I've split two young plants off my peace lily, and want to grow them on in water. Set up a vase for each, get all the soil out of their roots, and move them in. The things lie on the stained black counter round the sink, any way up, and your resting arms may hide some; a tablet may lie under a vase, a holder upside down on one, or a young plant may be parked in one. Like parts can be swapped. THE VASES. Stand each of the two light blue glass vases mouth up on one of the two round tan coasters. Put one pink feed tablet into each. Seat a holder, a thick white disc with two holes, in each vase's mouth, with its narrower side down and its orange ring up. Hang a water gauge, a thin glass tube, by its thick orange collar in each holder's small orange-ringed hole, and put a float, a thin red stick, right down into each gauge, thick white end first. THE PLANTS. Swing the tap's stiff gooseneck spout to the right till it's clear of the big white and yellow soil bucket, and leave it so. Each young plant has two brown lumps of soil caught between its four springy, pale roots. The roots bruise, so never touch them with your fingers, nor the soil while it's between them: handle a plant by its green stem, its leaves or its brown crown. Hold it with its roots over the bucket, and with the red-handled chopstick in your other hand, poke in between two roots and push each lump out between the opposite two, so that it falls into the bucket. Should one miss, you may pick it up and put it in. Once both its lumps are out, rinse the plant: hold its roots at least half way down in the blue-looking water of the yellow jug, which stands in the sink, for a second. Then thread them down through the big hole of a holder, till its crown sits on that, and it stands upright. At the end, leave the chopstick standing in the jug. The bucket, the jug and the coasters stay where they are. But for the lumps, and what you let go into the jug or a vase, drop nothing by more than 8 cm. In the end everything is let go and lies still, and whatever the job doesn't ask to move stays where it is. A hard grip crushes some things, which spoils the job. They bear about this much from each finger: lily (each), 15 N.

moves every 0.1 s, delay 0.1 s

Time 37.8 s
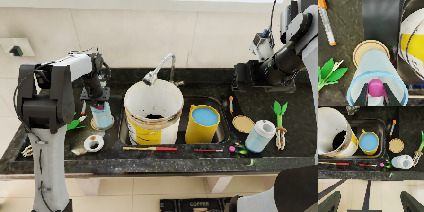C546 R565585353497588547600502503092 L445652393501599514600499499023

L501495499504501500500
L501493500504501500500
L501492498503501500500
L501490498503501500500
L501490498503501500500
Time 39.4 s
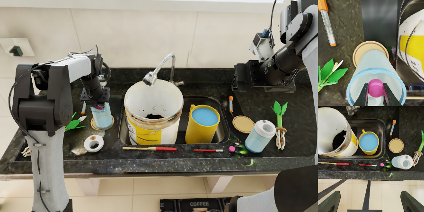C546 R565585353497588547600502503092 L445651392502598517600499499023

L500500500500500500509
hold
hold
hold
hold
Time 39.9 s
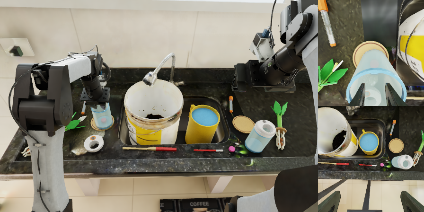C546 R565585353497588547600502503092 L445651392502598517600499499032

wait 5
R488505507502501500500 L500492500
R476511514504501500500 L500484500
R467516517504502500500 L499476501
R479512508502505500500 L499476507503500500500
R481510508503507500500 L497472509504500500500
R478511512505507500500 L495472506503499500500
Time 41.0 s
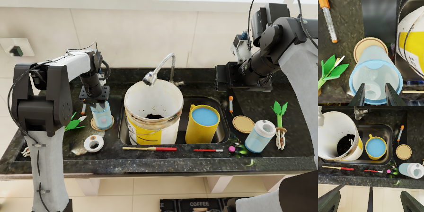C546 R555590359495586551600502506092 L445648391502599515600499499032

R471514515506506500500 L493470506503499500500
R483511509503506499500 L495476506503499500500
R484511509503507499500 L491476507504498500500
R479513515505507499500 L487476504503497500500
R471519518505506499500 L483473504502496500500
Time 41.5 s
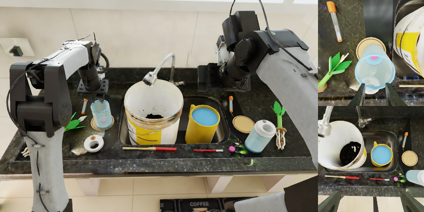C546 R543593365496581558600502504092 L445640391501599515600499499032

R482517512501506499500 L485477505503497500500
R484517512501507498500 L484478506504496500500
R479516516504507498500 L483481503502496500500
R471519519505506498500 L480477503502495500500
R483518512502506498500 L483482505503496500500
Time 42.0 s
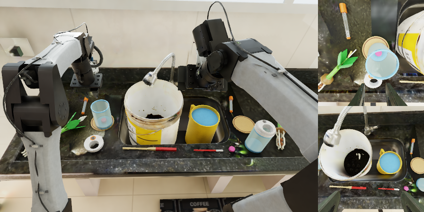C546 R531598372497577564600502502092 L440633391501599515600499503032

R484517513502507498500 L481486504502496500500
R479515516504507498500 L479489501501495500500
R470519519505506498500 L475487502502494500500
R481516513503505498500 L480491502501495500500
R483514513504506498500 L480495502501495500500
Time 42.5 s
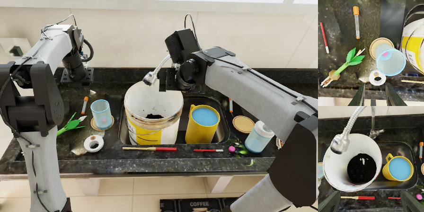C546 R519605378499574567600502499092 L433628391500599517600499509032

R479513517506506498500 L478500503501495500500
R471518520506505498500 L473503502500494500500
R481514514504505498500 L478504502500495500500
R481509515505505498500 L486504503500497500500
R476504519508505499500 L493503504
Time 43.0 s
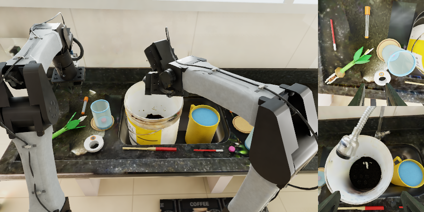C546 R510612384502572570600500496092 L426627390499599517599499515032

R467507523509505500500 L495504504
R477505516506505499500 L495503504
R481505519506505499500 L495504504
R480504525508505500500 L496505503
R477507527508505500500 L497507502
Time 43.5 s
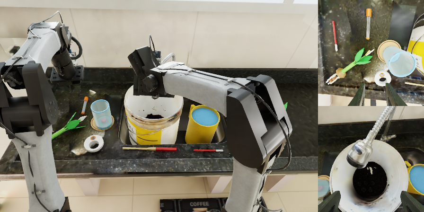C546 R499618391505567574600500494092 L425627391498598518599499516032

R484515527505504499500 L499507501
R492514528504503499500 L500504501
R498511528504503500500
R500504521503502499500
R504503519502502499500
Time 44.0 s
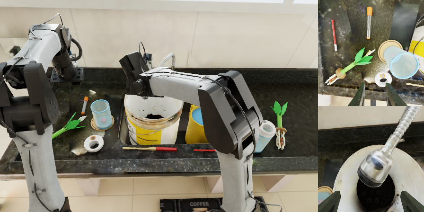C546 R493625400506564577600501492092 L425628391499599517599499516032

R504502519503502499500
R503503519
R503505517
R502504515
R502502514
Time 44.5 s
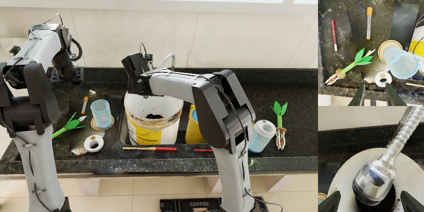C546 R494628404507563577600500491092 L425628391499599517599499516032

R501501514
R501502514
R501502513
R502501511
R501498509
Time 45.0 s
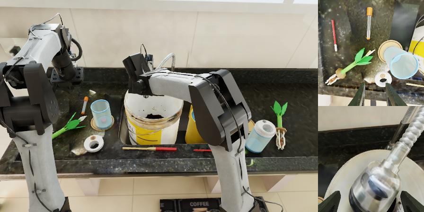C546 R494630407508563577600500491092 L425628391499599517599499516032

R501497508
R500497508
R501498507
R501498506
R501499503
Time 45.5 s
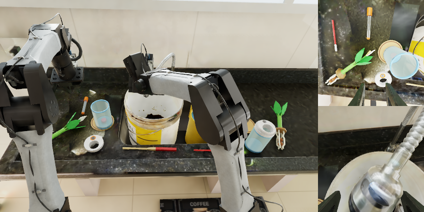C546 R494630408507562578600500491092 L425628391499599517599499516032

hold
hold
hold
R514500495500497500495
R528500489500493500495
R535503483498492498493
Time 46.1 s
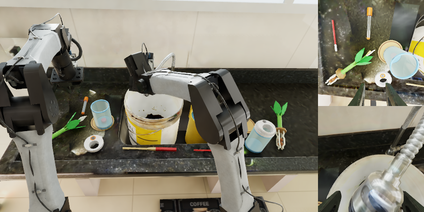C546 R495631410506561579600501492089 L425628391499599517599499516032

R537494481499490499492
R538487482501489500494
R539487484501490500500
R543487488501491499500
R547487492502491499500
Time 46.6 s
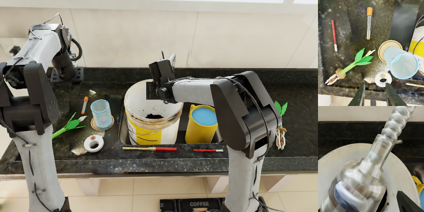C546 R508633404495564577600500506081 L425628391499599517599499516032

R545487494503493499500
R549486498503494499500
R553486502504495499500
R553486504505497499500
R556486509505499499500
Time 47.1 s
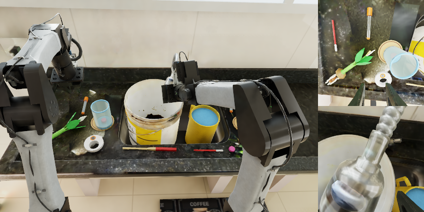C546 R521634401480566573597503524081 L425628391499599517599499516032

R559485514506500498500
R559485516506502498500
R564484522507503497500
R566483529507504496500
R560482532507505496500
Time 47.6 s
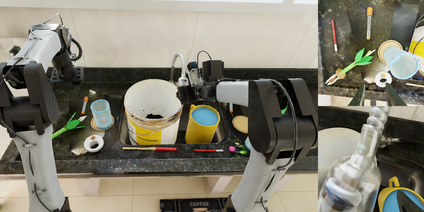C546 R535634401467566568592506538081 L425628391499599517599499516032

R552481539508502496500
R545480544509499497500
R534477543510497498500
R500500500500500500500
R500500500
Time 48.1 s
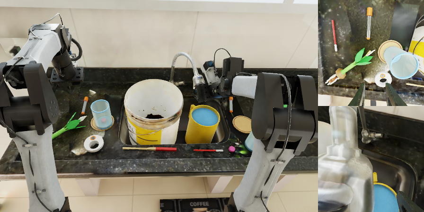C546 R553636407470568567593504538081 L425628391499599517599499516032

R486499491
R490497492
R494497492
R493497492
R493497492
R489487497501497502500
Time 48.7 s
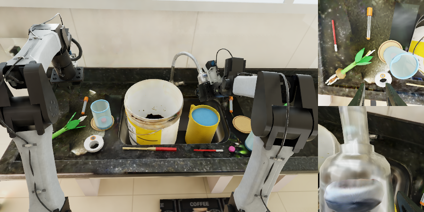C546 R553637408472568568593503536081 L425628391499599517599499516032

R485478501503494502500
R483467508506491502500
R482457515510490502500
R492461519510487501495
R501472518507486501495
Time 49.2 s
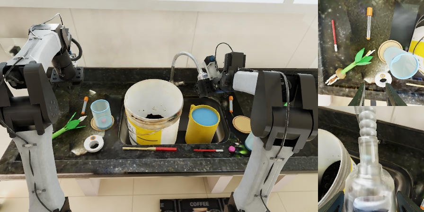C546 R551631410468566567591503541079 L425628391499599517599499516032

R509484520505484501492
R517498521502484501494
R518506521501483501500
R517504522502483500500
R511502516503487500500
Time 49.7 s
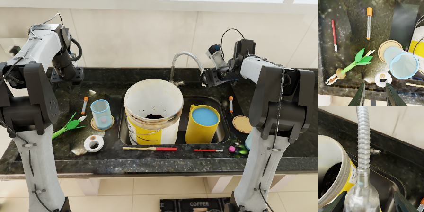C546 R555625418456564562583504555071 L425628391499599517599499516032

R509500516504488499500
R508500515503488500500
R510500517504489500500
R509501513504492501500
R508501511504492501500
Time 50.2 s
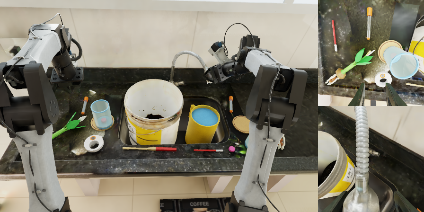C546 R559625424449564557576503565071 L425628391499599517599499516032

R506501510502493501500
R506501511503493501500
R507502511503493501500
R507502510503493501500
R507503510503494501500
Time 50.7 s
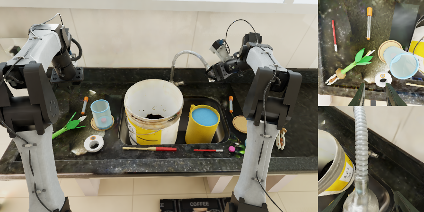C546 R560625427445564553571503570071 L425628391499599517599499516032

R506503508502495501500
R504504505502496502500
R503504503502497502500
R503504502502498502500
R503504502
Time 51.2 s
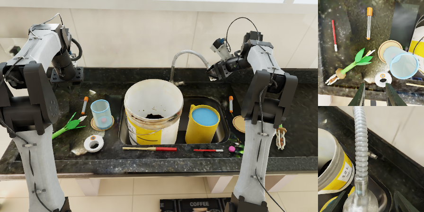C546 R561624429443564552569502573071 L425628391499599517599499516032

R503505502
R503505502
R503506501
R503505501
R502503501
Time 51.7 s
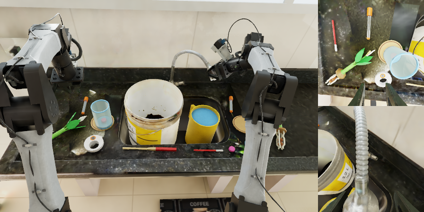C546 R561625429441562552567503574071 L425628391499599517599499516032

R502502500
R501501500
hold
hold
hold
R513487485500501499521
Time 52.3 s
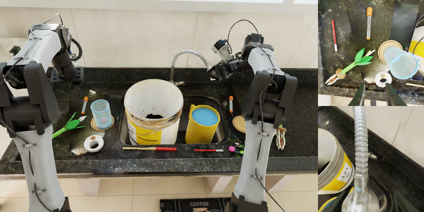C546 R562626429441562552567503574071 L425628391499599517599499516032

R526474470500501499521
R531468461499501499511
R529457462503501498500
R521454464505499498500
R506464474504497499500
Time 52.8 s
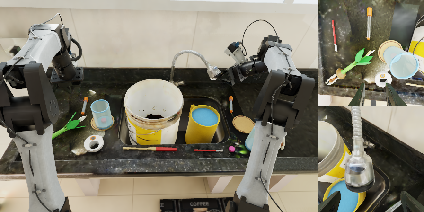C546 R575622419444566551571505570091 L425628391499599517599499516032

R506478472502499498500
R508488467499501498500
R514489460497503497500
R513485470500503496500
R513485469499503495500
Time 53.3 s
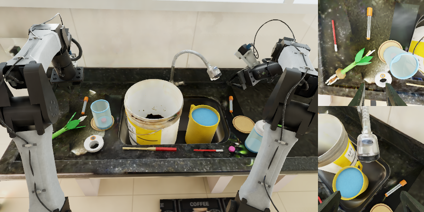C546 R582620408448569550573505568091 L425628391499599517599499516032

R512490465498503495500
R516493459496504495500
R511492468498503496500
R512491468498503495500
R511494465497504495500
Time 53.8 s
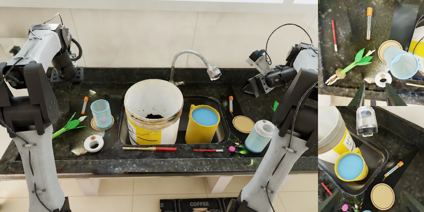C546 R590620396455574550578504563091 L425628391499599517599499516032

R515495459496505495500
R511493468497504496500
R511493468497503496500
R511495465497503495500
R515497459496504495500
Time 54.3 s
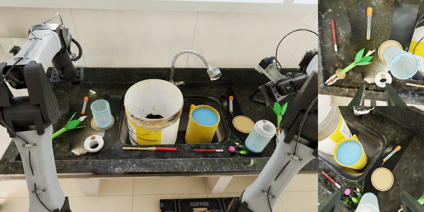C546 R598622385463580548582503557091 L425628391499599517599499516032

R510494468497503496500
R510496468497503495500
R510499466496503495500
R513501462496504495500
R510498469497503496500
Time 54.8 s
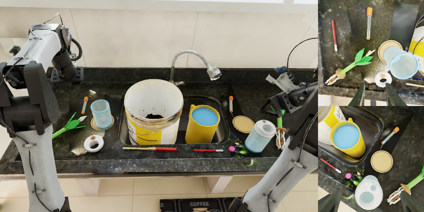C546 R606624372471585545586502551091 L425628391499599517599499516032

R502504479498501497500
R495509487
R493512490
R494509492500500500500
R495505493
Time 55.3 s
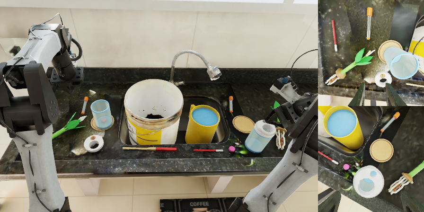C546 R610629366475587542587501549091 L425628391499599517599499516032

R495503494
R494503494
R494503494501500499500
R494503494
R494501494
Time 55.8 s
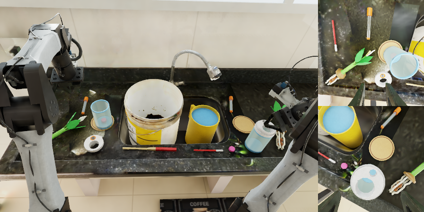C546 R610634365476587542587501549091 L425628391499599517599499516032

R494497495
R494495496
R493494496
R493494496
R493494496
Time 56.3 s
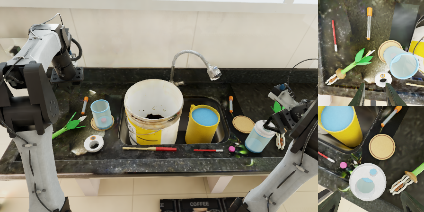C546 R610635365476588542588501548091 L425628391499599517599499516032

R493493496
R495493498
R496495499
R497498500
R497500500
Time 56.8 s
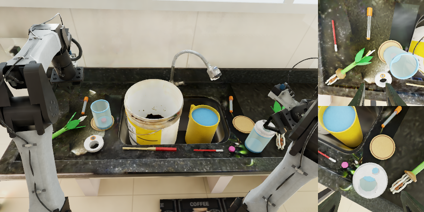C546 R609634364477587543588499548091 L425628391499599517599499516032

R498500501
R498500501
hold
hold
R497509503
R496517505500500502500
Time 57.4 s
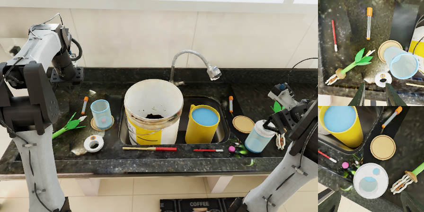C546 R609634364477587543587499548091 L425628391499599517599499516032

R496519504
R496519503
R496520503498500503500
R496521503498500503500
R496519504498500503500
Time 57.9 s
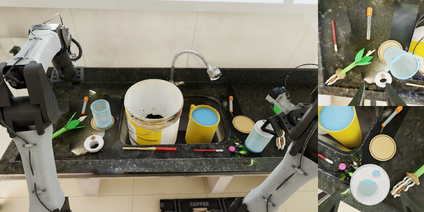C546 R609638365477586545587498548091 L425628391499599517599499516032

R495520503497500504500
R495520503497500504500
R496521503497501503500
R495522503497501503500
R495520503496501503500
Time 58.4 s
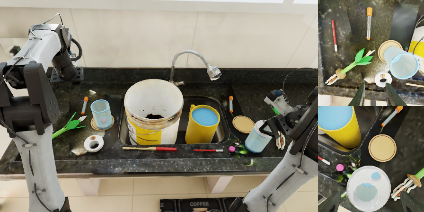C546 R609641365477586546587497549091 L425628391499599517599499516032

R495517502496500504500
R497514501496500503500
R498513501497501503500
R498512501497501503500
R497512501497501503494
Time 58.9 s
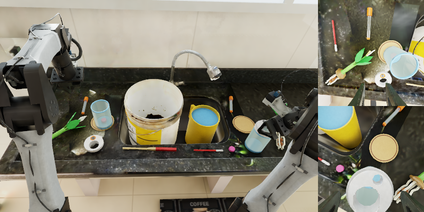C546 R608643366476586545587498548091 L425628391499599517599499516032

R498510501498500502494
R499505502499500501488
R500502501500500500488
R500500501500500500488
R500500501500500500488
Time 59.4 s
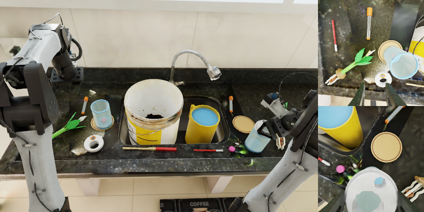C546 R608645366475586544588501548076 L425628391499599517599499516032

R500500500500500500489
R500500500500500500494
R500500500500500500494
R500500500500500500494
R500500500500500500504
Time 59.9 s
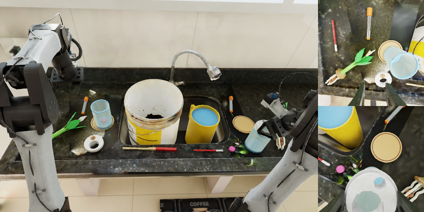C546 R608645366475586544588501548076 L425628391499599517599499516032

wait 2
R497485500499500501500 L508498497498496495504
R493471500499500502500 L516496494496492490500
R495467503 L517496494496491489500
R487468507502502503500 L518500496495490488506
R474470507502504508500 L520503494494489487506
R463470507501504511500 L522503494493488486500
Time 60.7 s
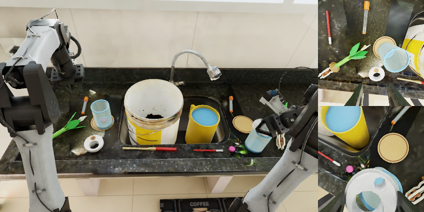C546 R603642365469587538587511547076 L428626389506599514597491524040

R459470507501505513500 L524501494493488485506
R457473505501506515500 L525500495494488485506
R456476502500507516500 L525500495494488485500
R454478500498507517500 L525500493493488484505
R453478500498506518500 L525499493493487484505
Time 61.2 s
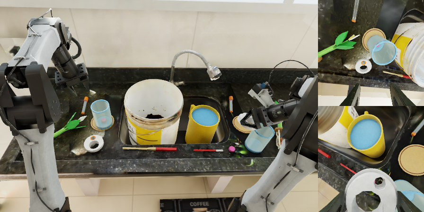C546 R586637367455582537586528543076 L435624386519598509590479538048

R453478501498506518500 L525499494493487484500
R453478501498507518500 L525499492492487484506
R453478501498507518500 L525499490491488484506
R454477501499507518500 L526499489491488484500
R454477501499507519500 L526499488490488484505
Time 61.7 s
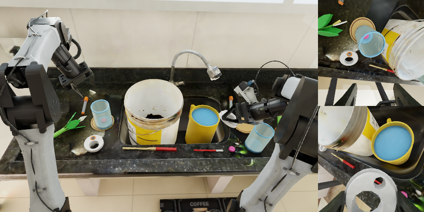C546 R568634368441573534580549535076 L442623385534594507579467552057

R454477501498507519500 L527497487491488484505
R454477500497506520500 L526493487492488484500
R454476500496506520500 L527490486492488484506
R454476499496506520500 L526484488495488484506
R454476498495507520500 L526483489496488484500
